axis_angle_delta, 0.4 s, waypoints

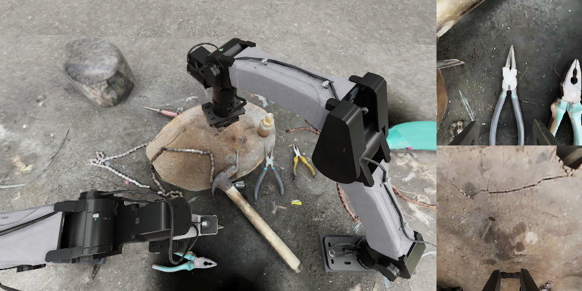R 336 -15 285, 2 2 -100, 42 -91 -1, 20. L 52 66 295, 4 -40 -91, -100 -4 -3, 55. Camera 37 -12 808, 40 1 -92, 3 -100 0

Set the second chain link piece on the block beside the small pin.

right position: 0.1 0.1 -1.9; rotation: -0.64 0.77 0.00 1.7; gripper: 1.6
left position: 0.0 0.0 0.0; rotation: 0.88 0.39 -0.27 0.1; gripper: 5.5
